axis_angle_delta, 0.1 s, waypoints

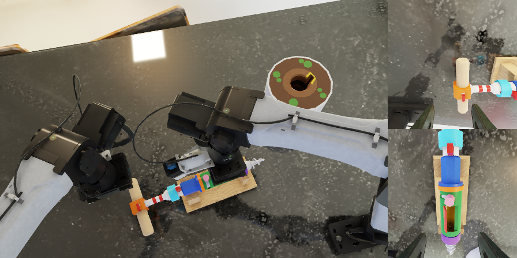R 202 -32 154, -3 13 -99, 99 10 -1, 61. L 213 188 159, 0 -2 -100, 9 -100 2, 46. Camera 5 8 844, 39 -2 -92, -24 -97 -8

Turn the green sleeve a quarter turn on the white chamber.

done
